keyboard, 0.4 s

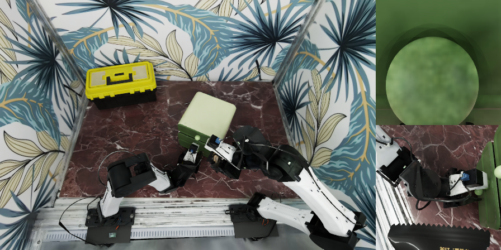R 106 668 248, -59 77 24, 41 4 91, 41. L 44 923 386, 40 36 84, 90 1 -43, 44. Camera 962, 1 86 51, 100 -1 0

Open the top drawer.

R> a1 f1 w1 x2 L> a16 r35 s29 x1
